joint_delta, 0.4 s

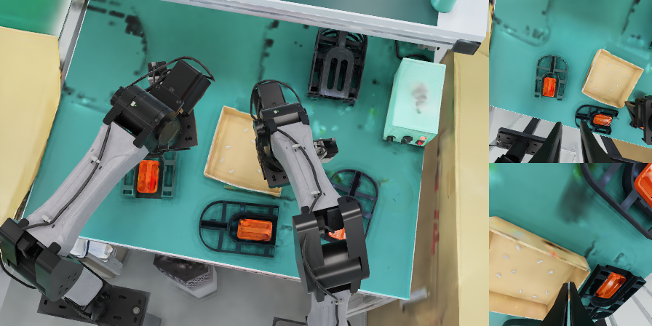R joints 25 110 84 -66 1 89, 311 -79 69, -5 -2 -100, -90 -44 5, 4. L joints -26 91 96 -82 -8 -44, 298 115 229, 24 5 -97, 32 -95 3, 24. Camera -41 -86 1262, 29 6 -96, 19 -98 0

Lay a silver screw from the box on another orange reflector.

R444385402511500505496 L438592542508497348499
